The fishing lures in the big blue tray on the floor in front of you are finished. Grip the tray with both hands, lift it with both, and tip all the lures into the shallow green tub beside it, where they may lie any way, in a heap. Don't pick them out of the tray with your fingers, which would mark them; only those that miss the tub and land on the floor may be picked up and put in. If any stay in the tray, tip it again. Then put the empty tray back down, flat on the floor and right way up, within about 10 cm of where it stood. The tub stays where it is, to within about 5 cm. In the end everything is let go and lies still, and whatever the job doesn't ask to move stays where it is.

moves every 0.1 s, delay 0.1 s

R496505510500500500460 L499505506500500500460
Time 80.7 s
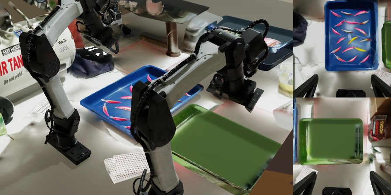C533 R570632442530589535576500435094 L466631532531588535575500434094

R491509521500500500460 L498510512499500500460
R487516532500500502463 L497516518498501500477
R488518536501502502483 L497519523
R491520536502504502491 L499520524498502497500
R492522537502505503500 L501520524498504496500
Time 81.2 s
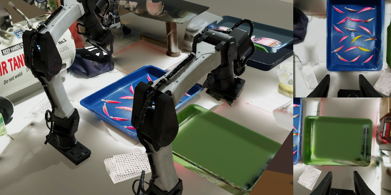C533 R563638453525590535579502439038 L463638537528591532577499436051

R492522538502506504500 L502520524497504495500
R492522538503506504500 L503521524497504495500
R491524538503505505500 L503523523496504495500
R491525537503505505500 L502523522496504495500
R490524538503504505500 L501524522495504495500
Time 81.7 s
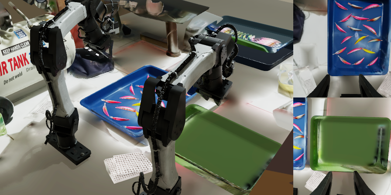C533 R557648467519592535579507439038 L461647546529592526577493437051

R490525538502504506500 L501525521495505495500
R489526538502504506500 L502526521494505494500
R488527537503504507500 L502526520494504494500
R487527537503503508500 L502526520493504494500
R486527538503503508500 L501526519493504494500
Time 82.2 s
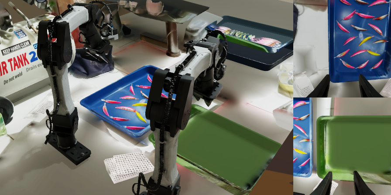C533 R553658480514593534577512437038 L459658554532593517576486437051

R485527539503502509500 L501526519493504494500
R483527540504501509500 L501523520494503494500
R483526540504501510500 L502521521495503494500
R483525540505501510500 L502519523495503493500
R482524541504501510500 L502518523496503493500
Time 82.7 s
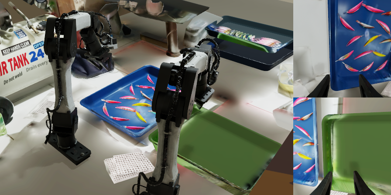C533 R548671493505594533576518437038 L457672560533594505575477439051

R482521543505501510500 L502519522495503493500
R482519544506501509500 L503520521495503493500
R482518545506501509500 L504520520495502494500
R483518543505501509500 L504519518495502494500
R485514538505501508500 L504515515495502494500
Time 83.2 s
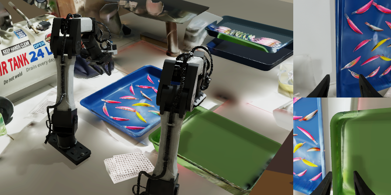C533 R542682506497594534574525437038 L457682568536593498574470440051

R486511532505501507500 L504511514496502494500
R487508528504501506500 L504508510497502494500
R489506526504501505500 L504507507497501495500
R490504523503500504500 L504505504497501495500
R490504518502500504500 L504504505497501495500
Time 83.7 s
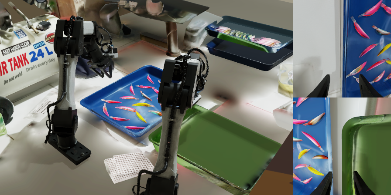C533 R539687515493593536572530438038 L457688573537593495574468440051

R491503516502500504500 L504503504498501495500
R491503515502501504500 L504502504498501495500
R491504515502501504500 L504502503498501495500
R492502513502500503500 L504501503498501495500
R492502513502500503500 L504502503498501495500
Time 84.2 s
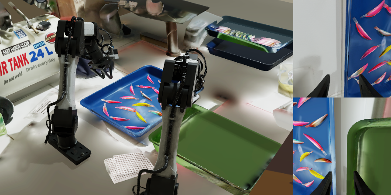C533 R538689518492593537572531438038 L457690574537593494573467441051

R492502513502500503500 L504501504498501496500
R493501512502500503500 L504500503499501496500
R493501510502500503500 L504500502499500496500
R494500508501500503500 L503499500498500496500
R494500508501500503500 L503499500498500496500
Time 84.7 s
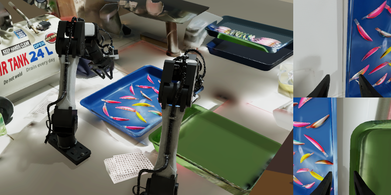C533 R537690519492592537572531438038 L457690575538592494573467440051

R494500507501500503500 L503499499498500496500
R494501506501500503500 L503499499498501496500
R494501504 L503499499498501496500
R496500503 L502499499498501497500
R498499503 L501499497
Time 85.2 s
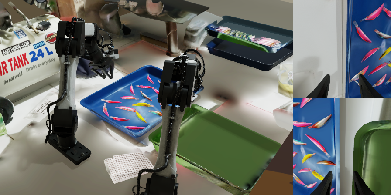C533 R536690520490592538571533438038 L458690576540591494572465440051

R500498502 L500499496
L500500495
L500500496
L499500498
hold
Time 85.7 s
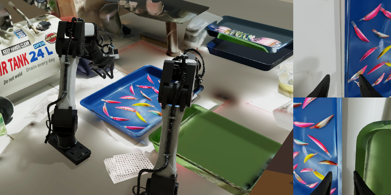C533 R536690521490592538571534438038 L458690575541591493571463440051

hold
hold
hold
R498511506 L506512499
R495522513 L512525497
R493532516500500500494 L516535496
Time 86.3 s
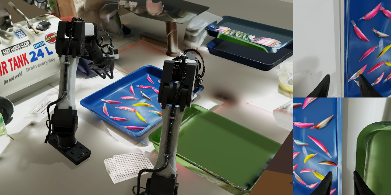C533 R535692522490592539571534438038 L458691575541591492571463440051

R493535517500500500494 L518541497
R496527514501500499488 L518534501502498500486
R500519513502501499490 L516527504503498500486
R502507510502501498486 L511517505503497500469
R502501507502501498491 L507511505503498500475
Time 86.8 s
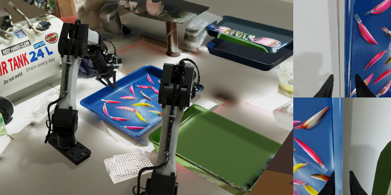C533 R533704527488592537571534438019 L462702573541591491571462440026

R502498504501501498495 L505509502501498500487
R502499502 L505508499
R502499501 L505508498
R502500500 L505508498
R502500500500500499486 L504507498500499500486
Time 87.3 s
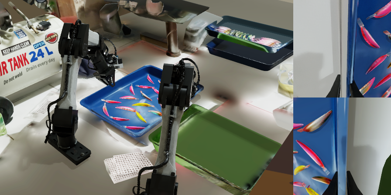C533 R533703528489592538571535439014 L463702574541591493571463441014

R502501500500500499486 L503504500500499500486
R500500500500500500494 L501502501
R500500500500500500494 L501502500500500501495
R500500500500499500494 L501502500500500501495
R500493500501499499494 L501495500501499500495
R500486500 L501488500502499499495
R500464501504500497494 L501468501504500497495
R500442501506500495494 L501447501506500495495
R500423501508499493494 L502428502509500494495
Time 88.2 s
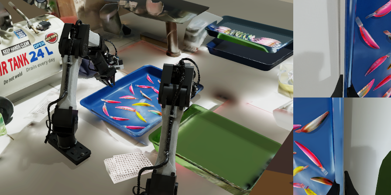C533 R533703528490592538571533438006 L464703573542590492572462442005

R499426501508499494494 L502430503509500494495
R499415503511499493494 L501416506512500493495
R497422503511499494494 L500422505511500494495
R495429500509499495494 L498430503510500495495
R494443498508499496494 L498443500508500496495
